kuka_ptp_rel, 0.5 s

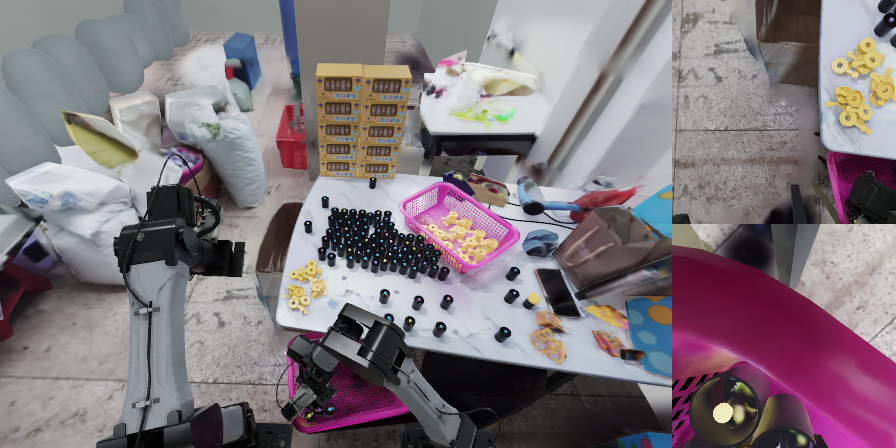R joints 60 135 60 -10 -21 -77, 120 100 -145, -28 24 -93, 67 74 -1, 27. L joints 14 76 99 -83 7 12, 276 276 318, 50 1 -87, 0 -100 0, 92. Camera -96 19 846, 68 2 -74, 3 -100 0

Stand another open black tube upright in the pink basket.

R: PTP_REL {A1 -0.07, A2 0.17, A3 0.17, A4 -0.20, A5 -0.03, A6 0.05}
R: GRIP(42.1)
